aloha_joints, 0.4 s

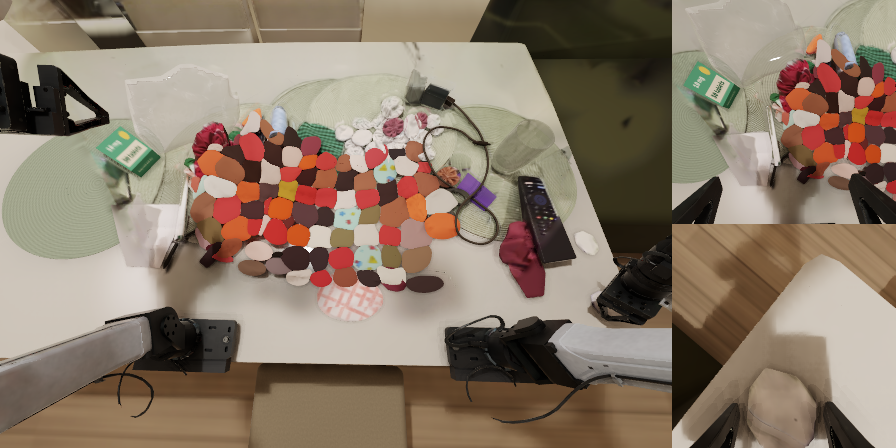R joints -56 96 46 -38 27 83, 85 -567 15, -35 -28 -89, -65 76 1, 62. L joints 13 76 98 -83 6 12, 277 354 318, 50 0 -87, -2 -100 -1, 95. Camera 56 4 557, 34 2 -94, 3 -100 -1
[0.225, 1.329, 1.715, -1.450, 0.112, 0.214, 1.00, -0.972, 1.671, 0.801, -0.658, 0.464, 1.446, 0.65]

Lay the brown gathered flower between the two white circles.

[0.225, 1.329, 1.715, -1.450, 0.112, 0.214, 1.00, -0.933, 1.492, 0.930, -0.979, 0.443, 1.360, 0.66]
